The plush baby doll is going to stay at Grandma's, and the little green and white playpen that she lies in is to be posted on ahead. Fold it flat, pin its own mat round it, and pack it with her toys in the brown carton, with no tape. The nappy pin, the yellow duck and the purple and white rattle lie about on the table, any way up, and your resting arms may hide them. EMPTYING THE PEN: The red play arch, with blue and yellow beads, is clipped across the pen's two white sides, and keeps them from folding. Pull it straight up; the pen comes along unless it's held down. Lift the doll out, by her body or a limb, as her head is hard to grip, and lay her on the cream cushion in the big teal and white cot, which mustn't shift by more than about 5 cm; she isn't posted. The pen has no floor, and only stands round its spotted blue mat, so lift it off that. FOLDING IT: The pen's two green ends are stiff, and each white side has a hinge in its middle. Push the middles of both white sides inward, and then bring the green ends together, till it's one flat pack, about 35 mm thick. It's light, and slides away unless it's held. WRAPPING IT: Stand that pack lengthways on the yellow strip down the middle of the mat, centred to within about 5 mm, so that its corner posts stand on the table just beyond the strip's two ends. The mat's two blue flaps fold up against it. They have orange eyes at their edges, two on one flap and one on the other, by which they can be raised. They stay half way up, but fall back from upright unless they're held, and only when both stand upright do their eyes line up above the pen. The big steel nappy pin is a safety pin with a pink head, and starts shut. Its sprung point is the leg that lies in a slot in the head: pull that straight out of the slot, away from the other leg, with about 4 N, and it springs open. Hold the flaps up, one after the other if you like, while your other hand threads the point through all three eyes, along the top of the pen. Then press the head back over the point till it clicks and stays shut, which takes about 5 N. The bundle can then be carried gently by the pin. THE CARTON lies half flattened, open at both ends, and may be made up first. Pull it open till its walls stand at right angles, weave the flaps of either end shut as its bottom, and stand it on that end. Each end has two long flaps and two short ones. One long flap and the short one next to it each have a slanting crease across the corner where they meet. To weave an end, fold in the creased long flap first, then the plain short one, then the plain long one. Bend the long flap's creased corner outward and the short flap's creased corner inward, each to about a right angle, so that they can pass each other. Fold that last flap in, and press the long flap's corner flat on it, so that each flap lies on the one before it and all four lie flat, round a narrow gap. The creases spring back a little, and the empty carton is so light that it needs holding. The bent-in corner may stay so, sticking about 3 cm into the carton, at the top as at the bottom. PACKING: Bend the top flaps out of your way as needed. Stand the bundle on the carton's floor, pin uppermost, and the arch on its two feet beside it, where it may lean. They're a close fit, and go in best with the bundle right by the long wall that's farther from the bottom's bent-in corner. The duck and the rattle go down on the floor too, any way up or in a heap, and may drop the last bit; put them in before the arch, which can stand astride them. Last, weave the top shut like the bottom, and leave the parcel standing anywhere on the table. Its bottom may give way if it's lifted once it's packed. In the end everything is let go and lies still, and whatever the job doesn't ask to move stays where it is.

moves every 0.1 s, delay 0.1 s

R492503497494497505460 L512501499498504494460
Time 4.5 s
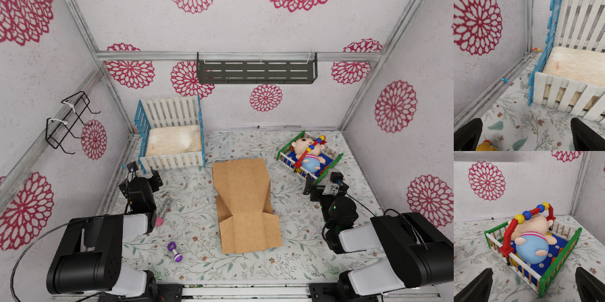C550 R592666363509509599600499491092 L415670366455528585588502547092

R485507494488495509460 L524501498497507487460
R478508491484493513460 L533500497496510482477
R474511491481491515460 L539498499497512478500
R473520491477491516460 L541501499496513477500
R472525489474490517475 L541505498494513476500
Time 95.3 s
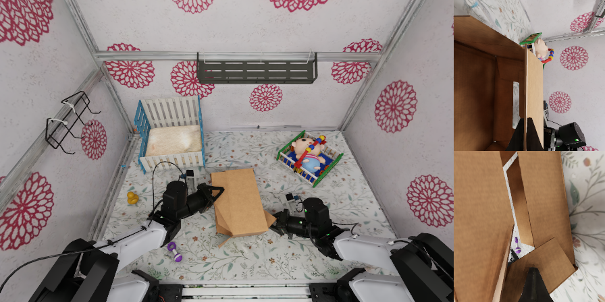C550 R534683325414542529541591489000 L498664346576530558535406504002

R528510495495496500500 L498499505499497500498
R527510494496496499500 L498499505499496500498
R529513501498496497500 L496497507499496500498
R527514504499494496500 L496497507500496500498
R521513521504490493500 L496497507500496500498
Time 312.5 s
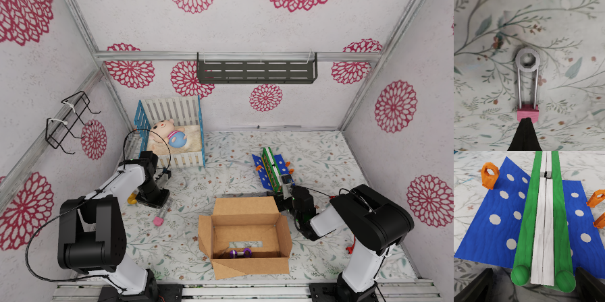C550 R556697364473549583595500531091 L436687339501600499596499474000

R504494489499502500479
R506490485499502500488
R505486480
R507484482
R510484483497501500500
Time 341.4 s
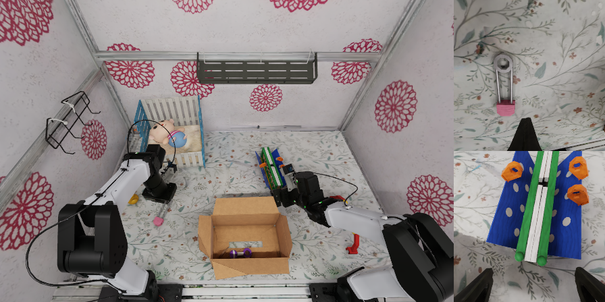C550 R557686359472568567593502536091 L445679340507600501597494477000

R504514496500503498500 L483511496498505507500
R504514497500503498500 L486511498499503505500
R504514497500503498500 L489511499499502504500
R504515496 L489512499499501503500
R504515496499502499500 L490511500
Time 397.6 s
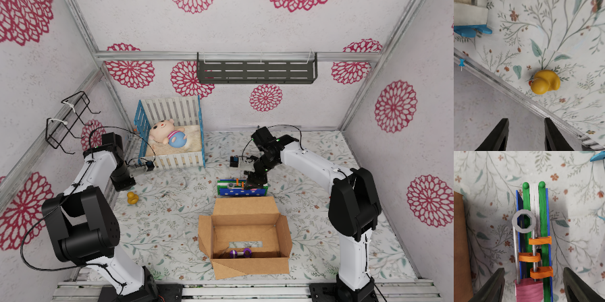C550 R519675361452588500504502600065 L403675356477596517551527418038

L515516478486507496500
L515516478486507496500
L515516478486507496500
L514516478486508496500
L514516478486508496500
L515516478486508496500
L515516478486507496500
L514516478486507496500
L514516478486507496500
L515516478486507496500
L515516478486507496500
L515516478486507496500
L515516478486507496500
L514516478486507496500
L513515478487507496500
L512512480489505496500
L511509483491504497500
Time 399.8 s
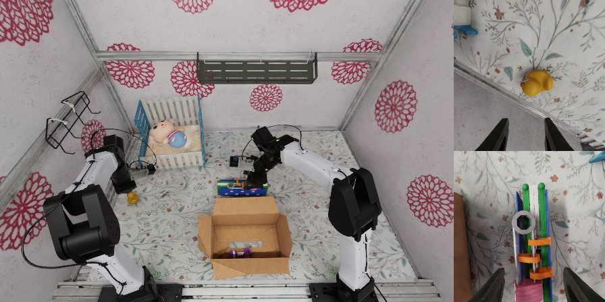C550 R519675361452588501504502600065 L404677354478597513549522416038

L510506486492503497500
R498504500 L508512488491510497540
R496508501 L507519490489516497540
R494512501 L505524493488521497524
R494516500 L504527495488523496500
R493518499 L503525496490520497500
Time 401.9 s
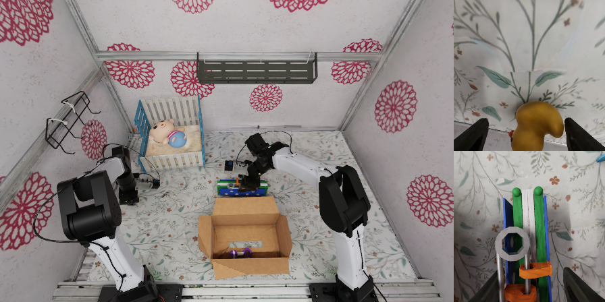C550 R514684363451587501504501600065 L403696356482598506523510403079

R500503497 L504505491496501497500
R500502498 L504505491496501497500
R500502498 L504505491496501497500
R501502498 L504505491496501497500
R501502498 L504505491496501497500
R501502499 L504505491496501498500
L503504492497501498500
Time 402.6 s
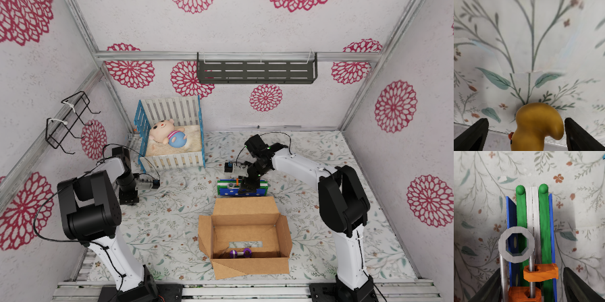C550 R514685362451587500504502600065 L403697356483598506522510403079

L502503493
L502502495
L502501496
L502501496
L502501496
L502501496
L502501496
L502501496
L502500496
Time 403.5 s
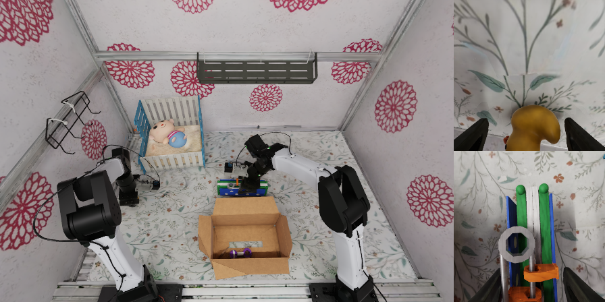C550 R514685362451587500504502600065 L403698355484599505522509403079

L501500497
L501500498
hold
hold
R500500500500499499469 L500499499500500500460
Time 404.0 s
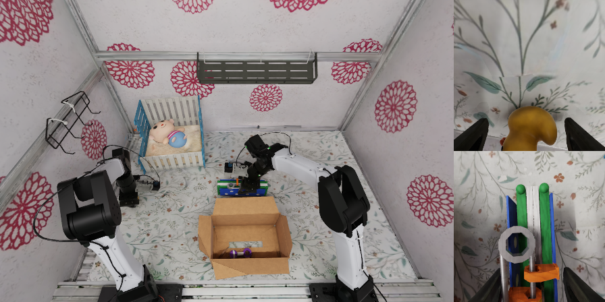C550 R514685362451587500504502600065 L403698354485599504522508403079

R500500500500499499469 L500499499500500500460
R500500500501499499482 L500499500500500500460
R500500500500500500491 L500499500500500500460
R501500500500500500491 L500499500500500500460
R500499500500500500491 L500499500500500500460
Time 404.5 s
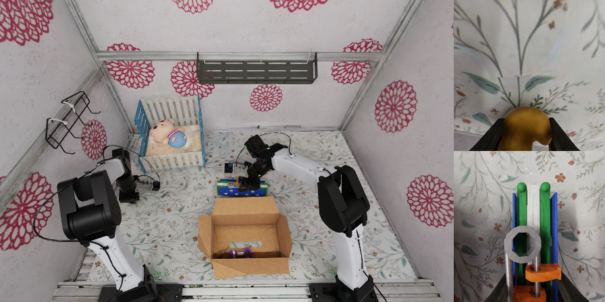C550 R514685362451587500503502600044 L403698354485599504522507403044

R500499501 L500499500500500500460
R500499500
R501493500 L500491500
R501487500 L500483500
R501480500 L502474499500499500490
R500473501 L502465501501497501490
R499463502 L506454501503492501490
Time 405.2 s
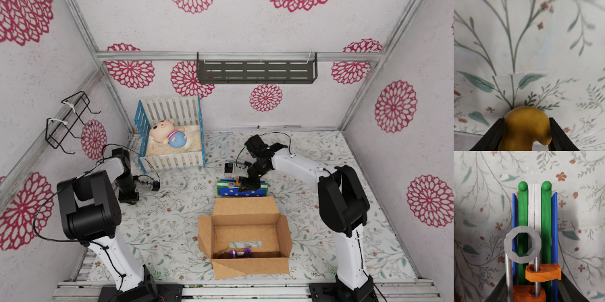C550 R514685361452588499503503600044 L404697353486599501522504403044

R497454504503500502490 L511447499504487502490
R495444506504500503490 L516442496504482502490
R494437506505500504490 L521442494503480502490
R495434502505500505490 L521443492502478502490
R496435497504499504490 L520444489501476502490
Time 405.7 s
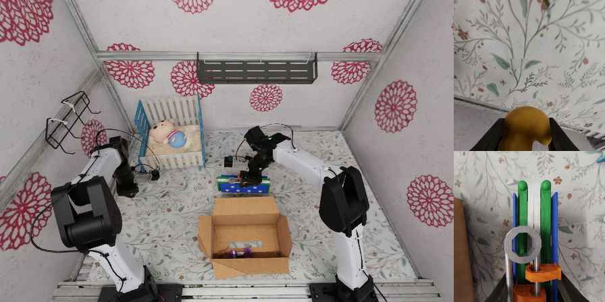C550 R515674361455589498504504600043 L408680352486599501536506407044

R498437490503499504490 L519444486500475502490
R498436486503500504490 L519443485500475502490
R498444487503500504490 L514457487500482503490
R499450488503500504490 L508472489500488503490
R499454491504500505490 L503484490500493503490
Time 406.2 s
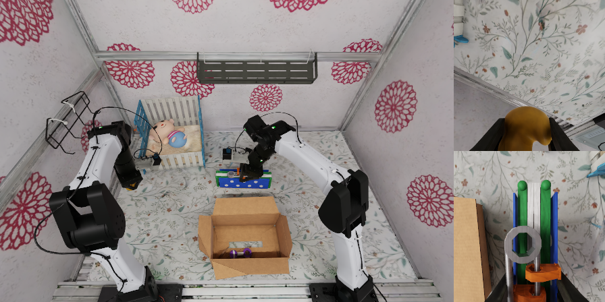C550 R514661358456590496503506600043 L415664351486599497557505418044

R499458494505501505490 L500488495502495503490
R499460495505501506490 L499488499503497503490
R498458495506501506490 L499488501504498503490
R497456496507500507490 L499488501504499503490
R496456497508500507490 L498488502504499503490
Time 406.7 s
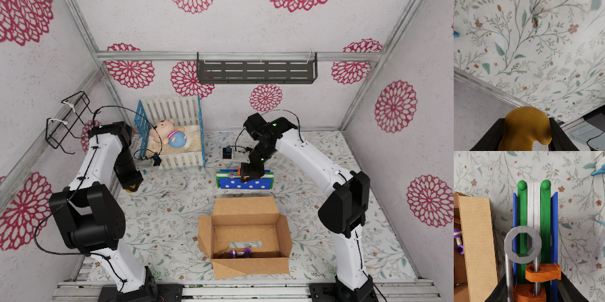C550 R515658356458590494503508600043 L416664348487599494560503420044

R496459498508500507490 L498488502504499503490
R497462499507500507490 L498488502504499503490
R498463499507500507490 L498488502504499503490
R498463500508500508490 L498488502504499504490
R497464501508500508490 L498488502504499503490
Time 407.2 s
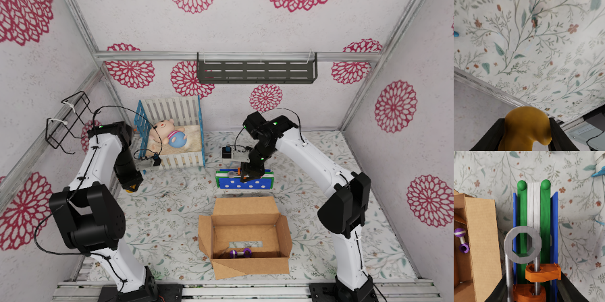C550 R515656355458591494503508600043 L416663348487599494560503420044

R497464501508500508490 L499490502504499503490
R497464501508500508490 L500493502503499502490
R497464501508500508490 L500495502
R497464501508500508490 L501495502
R497465501508500508490 L501495502
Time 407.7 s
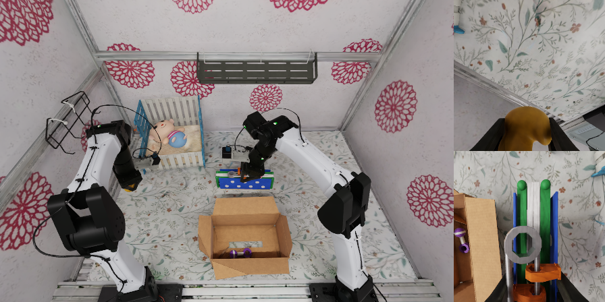C550 R515656355458591494503508600043 L416662348486599495561505421044

R497468501507500507490 L501495502
R497476501505500506490 L501495502
R497488501502500504490 L501495502
R498496500 L501496502
R498496500 L500497502
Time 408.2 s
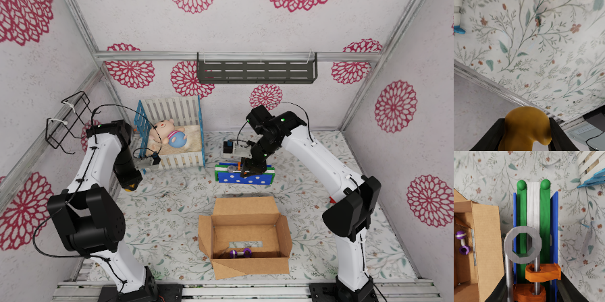C550 R515648355454589500503502600043 L416661348485599496561506421044

R498496500 L499498501
R498496500
R498497500
R498496500
R498497500
R498497500
R498497500
R497497499
R497497499
R498497500
R499495485500499501490 L508497493502494498490
R499493470499498500490 L516495485503488497490
R500492457498497499490 L523493477504483495490
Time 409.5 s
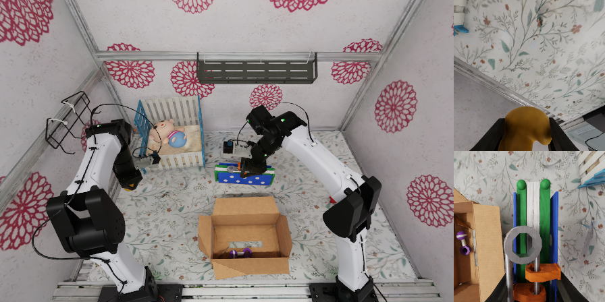C550 R515648354454589499503503600043 L416660348484599498563508423044

R499489451498497499490 L528495473503481494490
R499493468 L522500480501485494490
R501498471 L523502479500484493490
R502503471499500498490 L524503477499482492490
R503508465498500497490 L528502472500480491490
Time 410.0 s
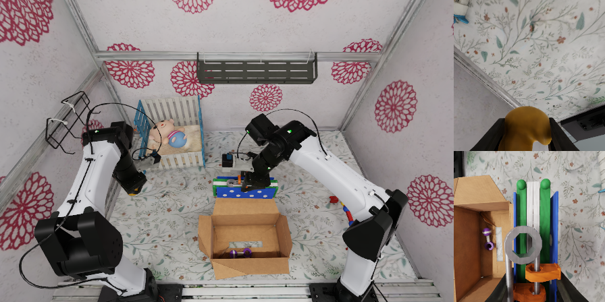C550 R515644338454589496499504600043 L423655341487599503577512437044

R501506463499499497490 L530498471502478491490
R499507467 L531498470502477491490
R500511473 L531498470501477491490
R500512486 L522503479499483492490
R500513490501503499490 L520504481498484493490
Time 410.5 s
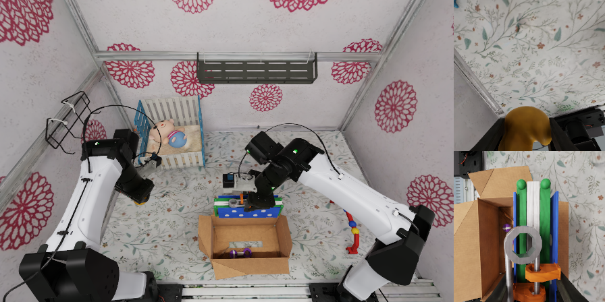C550 R516645322456589492496507600043 L433651331494599508590509457044

R498512492502503500490 L518505482497485493490
R498513490502502499490 L519505481497486494490
R498510493 L515504484497489495490
R498508495 L512505486497490495490
R498509498 L511506488497491496490
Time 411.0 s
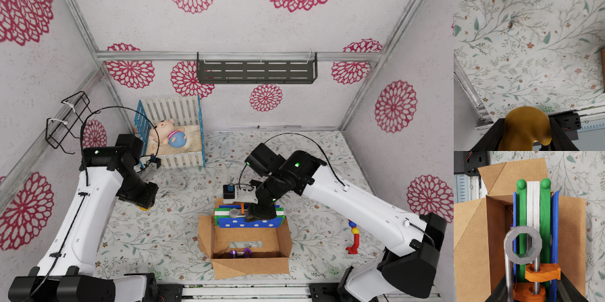C550 R516648316456590492497507600043 L439649326497599511596506472044

R499510496 L511507488497492496490
R499509496 L511506488497493496490
R499508496 L510505489497493496490
R499508497 L510506489497494497490
R499509497 L510506489496494497490
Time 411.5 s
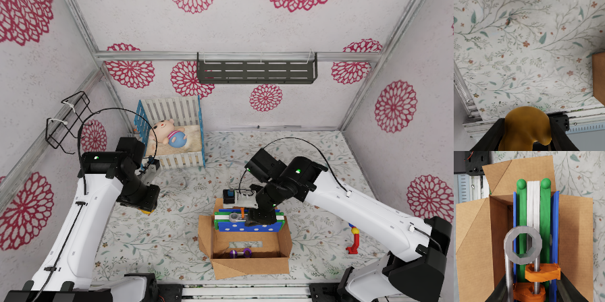C550 R516649313456590492497507600043 L442648323499599513598503481044

R499508499 L508507491496496497490
R499507501 L505508494496497498490
R499506503 L503508495496498498490
R499506504 L503509496496499498490
R499507504 L503508496496500499490
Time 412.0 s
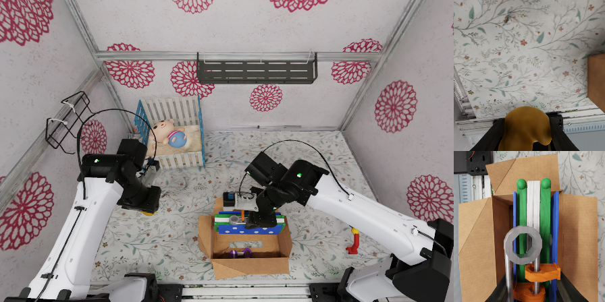C550 R516649312456590493498507600043 L443648321500599513599502485044

R499507503 L503508496496500499490
R499507503 L503508497496500499490
R499507503 L502508497496500499490
R499506503 L502508497496500499490
R499506503 L502508497496500499490
R500505503 L502508497496500499490
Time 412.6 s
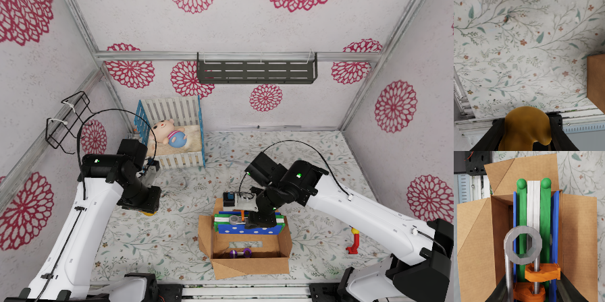C550 R516650312456590493498507600043 L443648321500599513599502485044

R499505503 L503508497496500499490
R499505503 L502508497496500499490
R500505502 L502507497496501499490
R500505502 L502506498496501499490
R500504502 L502506498497501499490
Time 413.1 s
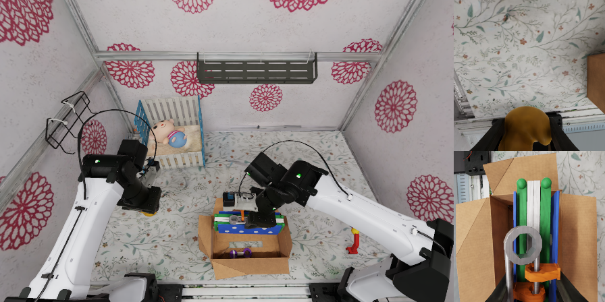C550 R516650312456590493498507600043 L443648321500599513599502486044

R499504502 L502506498497501499490
R499503502 L502506498497501499490
R499503502 L502506498497501499490
R499503502 L502506498497501499490
R499503502 L502505499497501499490
R499503502 L501504500
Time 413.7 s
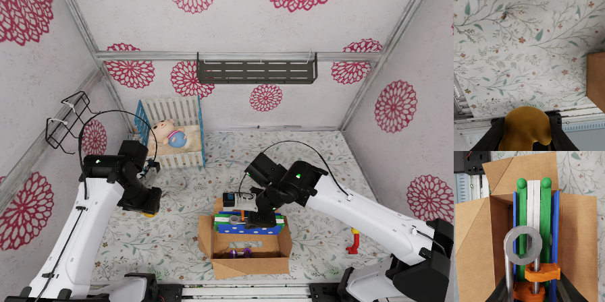C550 R516650312457590493498506600042 L444649321501599511599501485044

R500503502 L501503500
R500503502 L500502500
R500503501 L500502500
R500502501 L500502500
R500502501 L500502500
R500509501501500500490 L500502500
R500516500502500500490 L500502500
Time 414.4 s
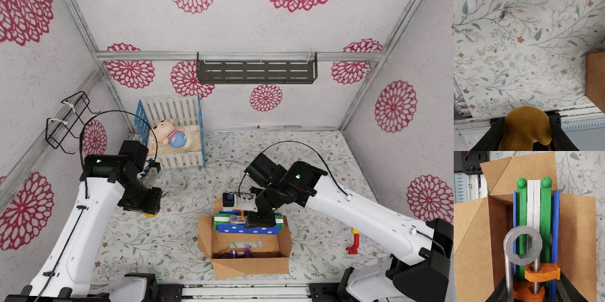C550 R516651313457590494498506600042 L444649321501599511599500485044

R500521500503499499490 L500502500
R499521501504499499490
R497520504506500501490
R497521505508500502490
R497522506508500502490
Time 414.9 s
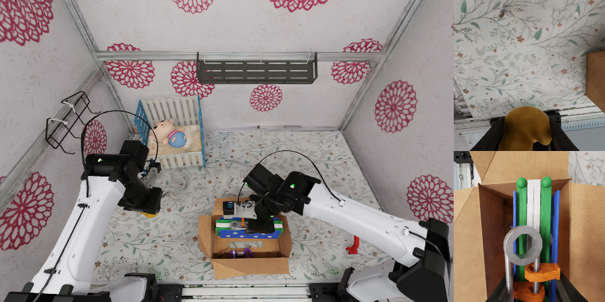C550 R517660311459591496497504600042 L444650321501600510599500485044

R496522508509500502490
R495522510509500502490
R494522511510501503490
R494522510510501503490
R494521510510500503490
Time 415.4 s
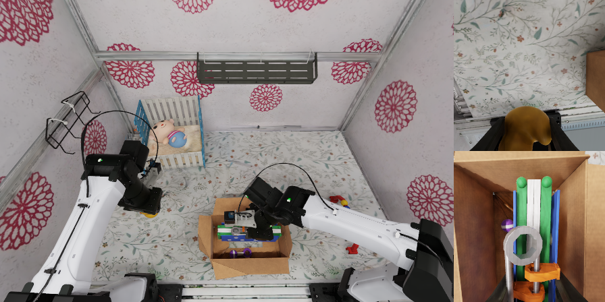C550 R518671311460592501497497600042 L444650321501600510599500485044

R493512510509500503490
R493509511508501503490
R493508511507501503490
R495507510505501503490
R496509508504501502490
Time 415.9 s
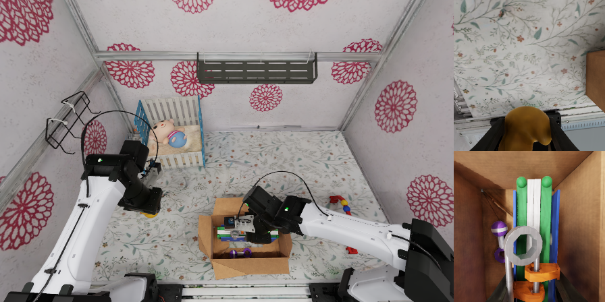C550 R517678312458591507497491600042 L444650321501600510599500485044

R496509508503500501490
R497510508
R497511508
R498513508
R498515507
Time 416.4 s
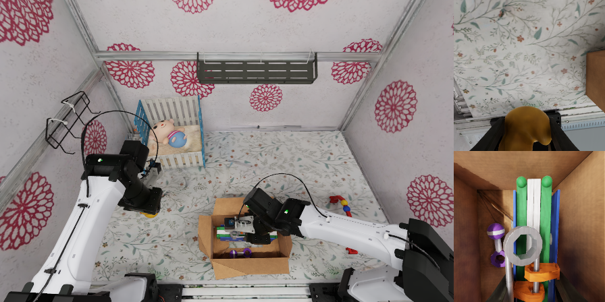C550 R517679313457590509497489599042 L444650321501600510599500485044

R498515507
R498513506
R499510506
R499509506
R499509505
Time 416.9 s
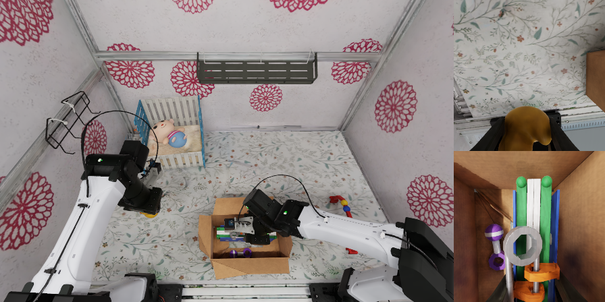C550 R516681313456589509497489599042 L444650321501600510599500485044

R499509505
R499509505
R499509506
R499509505
R499509505
R500508504
R500508504
R500508504
R500507504
R500508504
R501507504
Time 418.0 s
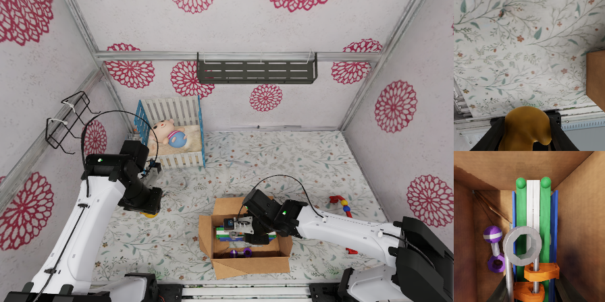C550 R516682313456589509497488599041 L444650321501600510599500485044

R501506503
R501505503
R501505503
R501505503
R502505503
R501505503
R502505503
R502504502
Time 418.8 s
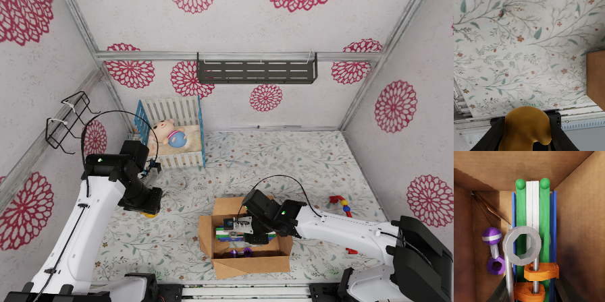C550 R516682314456589509496488599041 L444650321501600510599500485044

R502504502500501499504
R502504502
R502504502500501499514
R502504502500501499511
R503505501500501498508
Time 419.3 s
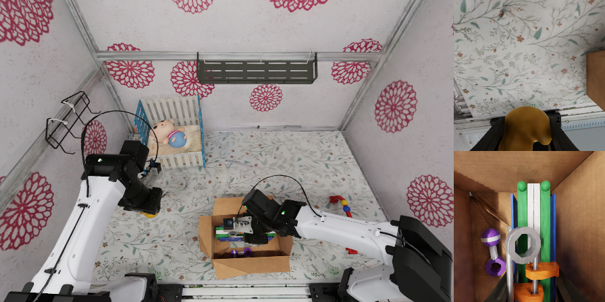C550 R515682314455589510497487599048 L444650321501600510599500485044

R507507498498501496500
R509499496498501496500
R510490494498501496500
R511482492498501496500
R511473492498501496500
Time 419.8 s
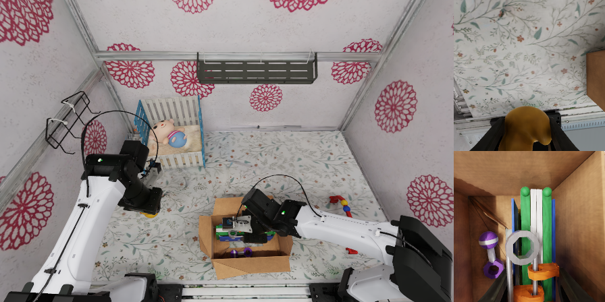C550 R514681315454588511497486599052 L444650321501600510599500485044

R510468491499500497500
R511469490498500496500
R513468489497501495500
R514465489497501495500
R513459490497501495500
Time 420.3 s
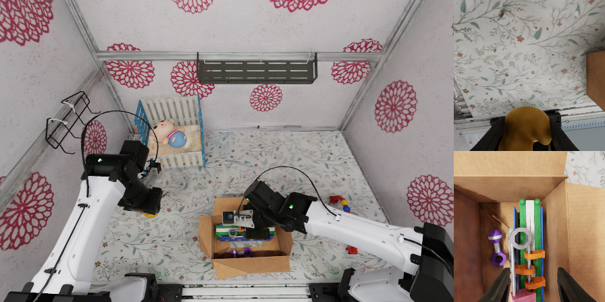C550 R515670315453588512497485599052 L444650321501600510599500485044

R513456490497501495500
R513469490497501495500
R520474489496503494500
R526477489495505493500
R535475491495511494500
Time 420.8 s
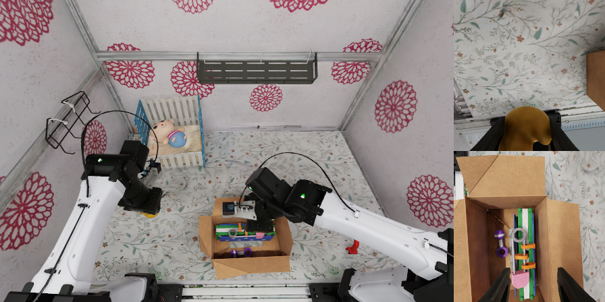C550 R515654314453587513498484599052 L444650321501600510599500485044

R541475494495515496500
R552484496494521496500
R556491497494524496500
R546499495494520496500
R545505494493519495500 L514499497500498500490
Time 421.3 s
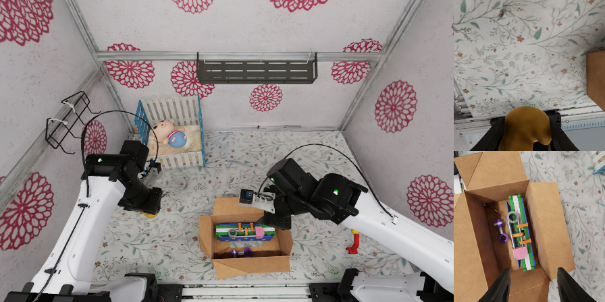C550 R527644316454587520517486598052 L444650321501600510599500485044

R543508495493519495500 L529498493
R544508496493519495500 L537498491500496500490
R545505495493520496500 L538497490500493501490
R546504494494520497500 L537496490500489501490
R544505494493519497500 L535495492501489501490
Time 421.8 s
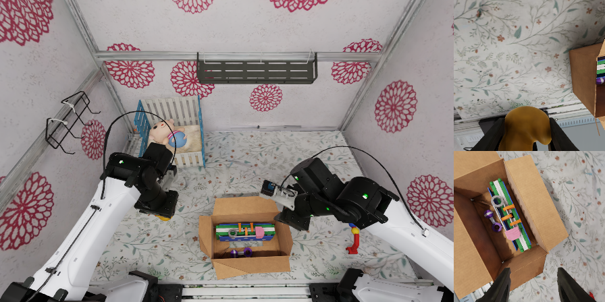C550 R541643317459587528539489591052 L458650318503600508598499481044

R544506493493519496500 L535493494501488501490
R544505493492519496500 L536492495502488501490
R542507493492519496500 L535491496502488501490
R544507492492519497500 L536493495502488501490
R544507491492519497500 L536494495503488501490
